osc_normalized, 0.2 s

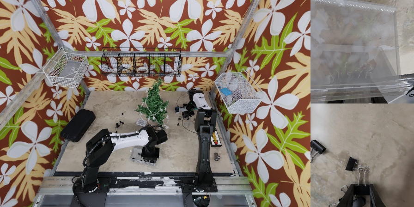R 476 -287 17, -5 26 -96, 99 16 0, 24. L 125 -31 41, -27 -4 -96, -12 -99 8, 34. Camera -116 -51 891, 64 0 -77, 0 -100 0

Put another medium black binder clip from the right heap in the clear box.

[0.002, 0.000, 0.000, 0.000, 0.000, 0.000, 0.72, 0.000, 0.000, 0.000, 0.000, 0.000, 0.000, 0.39]
